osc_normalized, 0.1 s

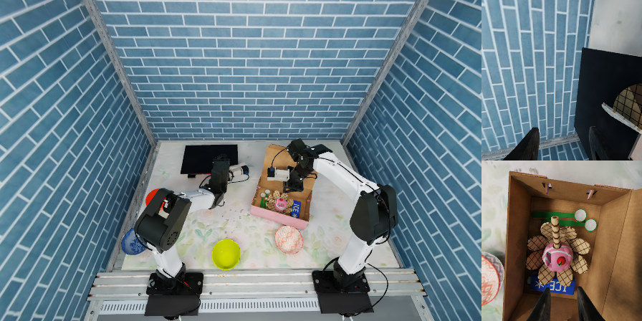R 324 -128 153, 4 28 -96, 99 -15 0, 27. L 462 139 177, 97 -3 -25, -25 -6 -97, 51. Camera -135 77 889, 64 -2 -77, -1 -100 1

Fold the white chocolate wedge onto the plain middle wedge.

[0.000, 0.000, 0.000, 0.000, 0.000, 0.000, 0.41, 0.053, 0.000, -0.003, 0.005, 0.006, -0.008, -0.10]
